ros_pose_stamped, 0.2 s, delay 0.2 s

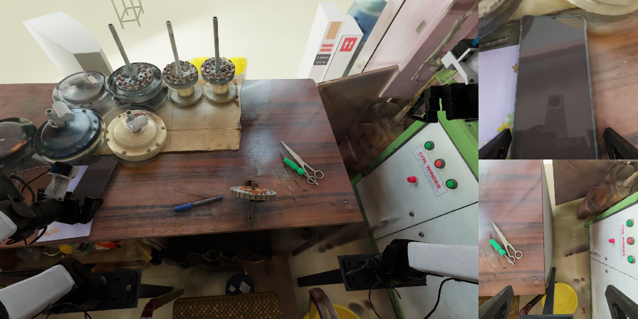R 278 -416 293, 45 -1 -89, -2 -100 0, 95. L 232 440 21, 58 -17 -79, -26 -97 1, 95. Camera -26 36 652, 50 -6 -86, -6 -100 4
right_pose: {position: {x: 0.2784, y: -0.4161, z: 0.2929}, orientation: {x: 0.973, y: -0.011, z: 0.231, w: 0.005}}
right_gripper: {position: 0.0946}
left_pose: {position: {x: 0.2320, y: 0.4401, z: 0.0210}, orientation: {x: 0.939, y: -0.122, z: 0.317, w: 0.047}}
left_gripper: {position: 0.0946}

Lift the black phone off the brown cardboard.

left_pose: {position: {x: 0.2309, y: 0.4340, z: 0.0160}, orientation: {x: 0.938, y: -0.121, z: 0.319, w: 0.064}}
left_gripper: {position: 0.0914}
